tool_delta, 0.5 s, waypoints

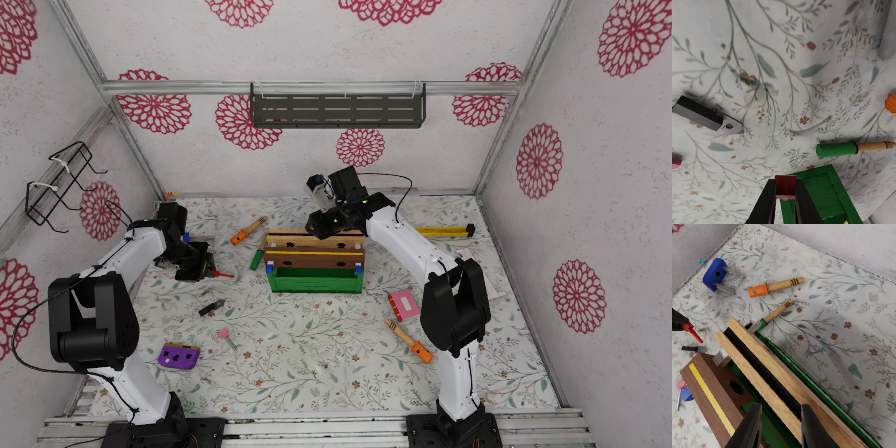R -63 671 554, -61 70 38, 70 25 67, 30. L -348 785 484, 23 95 20, 11 -23 97, 15. Camera 881, -1 77 64, 100 1 0

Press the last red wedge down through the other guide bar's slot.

R500500500500500500501 L474540455480522548485
